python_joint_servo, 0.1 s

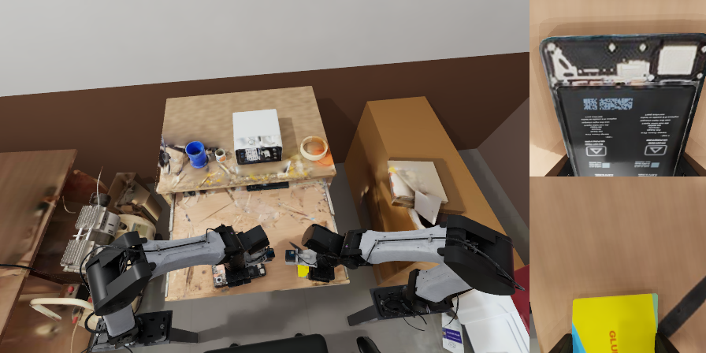R joints 61 89 38 -19 -7 -18, 123 -126 14, 5 35 -93, 99 -16 -1, 61. L joints -66 111 68 -47 0 16, 138 96 13, 0 1 -100, -99 -14 -1, 73. Camera -83 12 898, 53 -3 -85, -10 -100 -3
right.servo_j([1.072, 1.559, 0.664, -0.332, -0.122, -0.316])
right.gripper.move(0.061)
left.servo_j([-1.147, 1.935, 1.188, -0.827, -0.003, 0.276])
left.gripper.move(0.073)

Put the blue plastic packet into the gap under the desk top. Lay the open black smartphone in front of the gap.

right.servo_j([1.073, 1.514, 0.696, -0.413, -0.116, -0.318])
right.gripper.move(0.055)
left.servo_j([-1.149, 1.881, 1.265, -0.960, -0.003, 0.274])
left.gripper.move(0.062)
